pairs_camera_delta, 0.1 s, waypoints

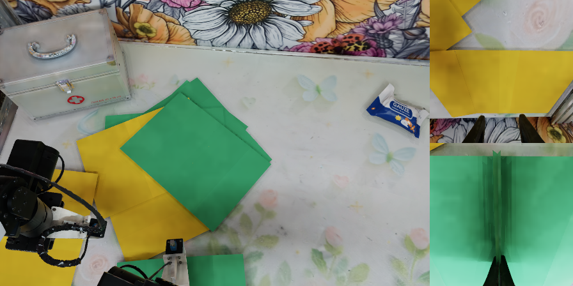R -61 310 640, 5 41 91, 100 -7 -2, 2. L -323 163 659, -22 37 90, -9 91 -40, 39. Camera 772, 0 -40 -92

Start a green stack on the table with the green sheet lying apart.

R: position x=-4 y=-10 z=-20 rotation rx=+0.2 ry=-1.6 rz=+0.5 grip=-2 | L: position x=+0 y=+1 z=+0 rotation rx=-0.1 ry=-0.2 rz=+0.1 grip=+1
